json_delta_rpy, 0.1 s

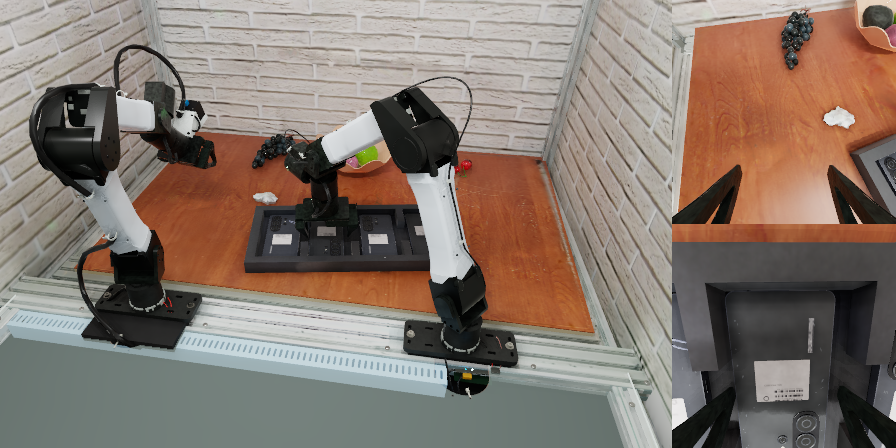R 273 -10 25, 25 1 -97, 17 -98 4, 91. L 357 321 144, 68 -13 -72, -18 -98 0, 77. Camera -601 -174 701, 80 13 -59, 16 -99 0

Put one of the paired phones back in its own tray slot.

{"right": {"position": {"x": -1.3, "y": -0.6, "z": 3.9}, "grip": 1.00}}
